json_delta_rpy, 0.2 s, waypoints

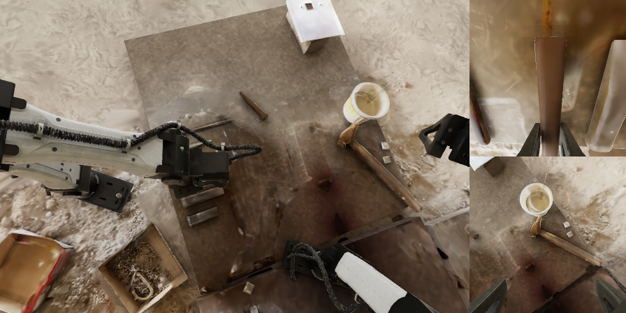R 271 -364 304, 46 0 -89, -1 -100 0, 93. L 96 84 27, 5 -2 -100, -78 -63 -2, 20. Camera 7 3 701, 27 -3 -96, 31 -94 11

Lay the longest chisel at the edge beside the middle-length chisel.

{"right": {"position": {"x": 0.1, "y": 0.1, "z": 0.2}, "rotation": {"roll": 0.0, "pitch": -0.1, "yaw": 0.0}, "grip": 1.00}, "left": {"position": {"x": 4.2, "y": -14.4, "z": -12.5}, "rotation": {"roll": 0.2, "pitch": 0.4, "yaw": -1.6}, "grip": 0.00}}
